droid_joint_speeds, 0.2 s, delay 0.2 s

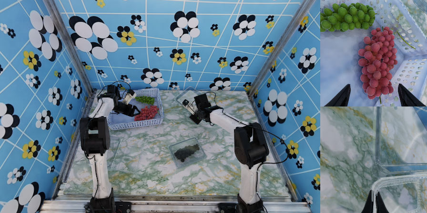R joints 20 121 89 -26 3 -32, 500 -137 59, 53 11 -84, 67 -66 34, 6. L joints 3 129 106 -48 39 24, 507 228 81, 29 -61 -74, -54 -74 40, 68. Camera -95 73 900, 62 0 -79, 1 -100 1

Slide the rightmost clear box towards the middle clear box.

[0.42, 0.34, 0.63, -0.52, 0.51, 0.99, 0.98, 0.00, 0.00, 0.00, 0.00, 0.00, 0.00, 0.28]
